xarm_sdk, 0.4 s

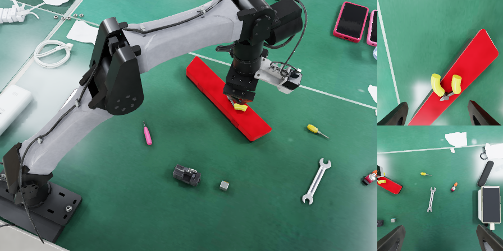R 280 -334 315, 47 1 -88, -1 -100 -2, 92. L 405 -46 105, 17 -9 -98, -99 -5 -16, 79. Camera -72 -96 696, 47 19 -86, 40 -92 2
right.set_servo_cartesian([280.2, -334.2, 315.4, -178.6, -27.9, -1.5])
right.set_gripper_position(850)
left.set_servo_cartesian([404.9, -46.3, 104.6, -170.5, -5.8, -88.1])
left.set_gripper_position(732)

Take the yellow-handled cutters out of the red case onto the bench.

left.set_servo_cartesian([406.0, -51.1, 80.8, -170.1, -6.6, -88.2])
left.set_gripper_position(726)
